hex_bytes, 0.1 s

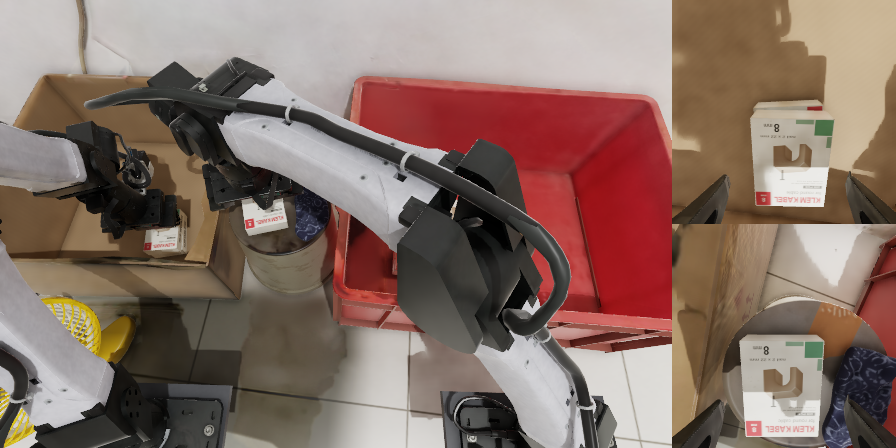R -118 489 283, -4 97 24, 97 -2 23, 84. L -359 647 308, -1 99 16, 99 -1 11, 83. Camera 730, 0 90 43, 100 0 0

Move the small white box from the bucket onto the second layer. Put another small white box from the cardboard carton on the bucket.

7E18098457FA7F87FE1547EA8068427FE7F7800163
